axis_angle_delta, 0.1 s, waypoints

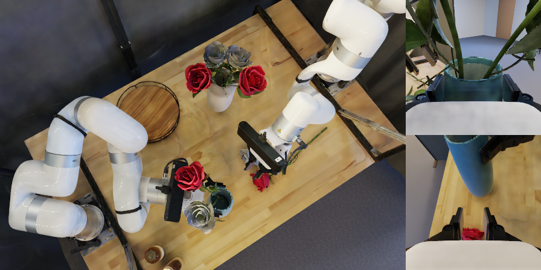R -180 -10 176, -22 64 -73, 97 9 -21, 32. L -204 123 183, -65 -76 -3, -76 65 0, 78. Camera -252 230 1258, 23 -15 -96, -55 -84 0

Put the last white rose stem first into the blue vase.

right position: -0.4 -1.0 -1.8; rotation: -0.93 -0.14 0.33 5.9; gripper: 3.3
left position: 0.1 0.0 0.0; gripper: 6.6
